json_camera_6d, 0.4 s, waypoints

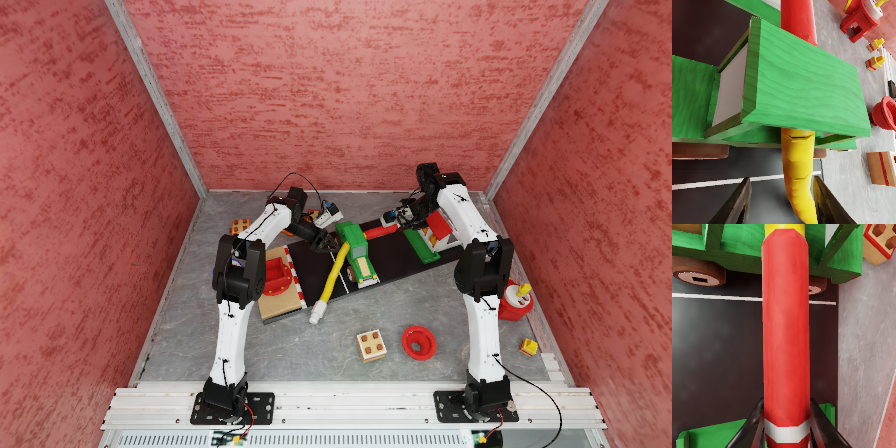R 198 6 979, -48 45 75, -33 -89 33, 28. L -5 69 956, 79 45 41, 29 32 -90, 44. Camera 886, 1 -63 -78
{"right": {"position": [0.198, 0.006, 0.979], "rotation": [-0.816, 0.087, -0.571, -0.325, -0.886, 0.330], "gripper": 0.028}, "left": {"position": [-0.005, 0.069, 0.956], "rotation": [0.542, -0.831, -0.122, 0.289, 0.321, -0.902], "gripper": 0.044}}

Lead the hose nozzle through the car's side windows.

{"right": {"position": [0.200, 0.016, 0.991], "rotation": [-0.810, 0.062, -0.583, -0.329, -0.871, 0.365], "gripper": 0.000}, "left": {"position": [-0.006, 0.071, 0.959], "rotation": [0.540, -0.834, -0.113, 0.295, 0.313, -0.903], "gripper": 0.044}}
